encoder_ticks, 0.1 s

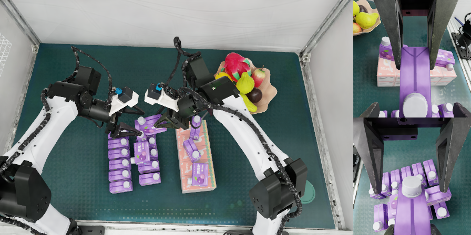R joints 29 114 108 -63 -48 -43, 324 31 221, -15 77 -62, 97 -1 -26, 29. L joints -10 104 86 -65 65 66, 321 87 210, -10 -90 -42, -97 0 25, 72. Camera 40 -20 907, 39 0 -92, 3 -100 2
2383,3340,3282,1332,1496,1561,29,1935,3227,3022,1313,2788,2800,72

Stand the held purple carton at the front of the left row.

2383,3326,3272,1337,1491,1557,25,1923,3202,2996,1378,2787,2742,67
